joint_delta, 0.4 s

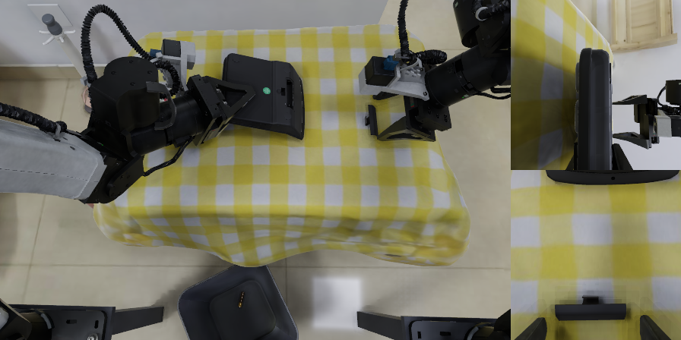R joints 3 113 70 -46 -33 -85, 341 -196 22, -1 55 -84, 100 0 -2, 71. L joints -31 108 35 52 23 -70, 347 26 64, 54 -78 -33, 2 -38 92, 20. Camera 64 -8 544, 33 3 -94, 3 -100 -2

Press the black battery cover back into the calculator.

R498505485522485492501 L500512491463495509480
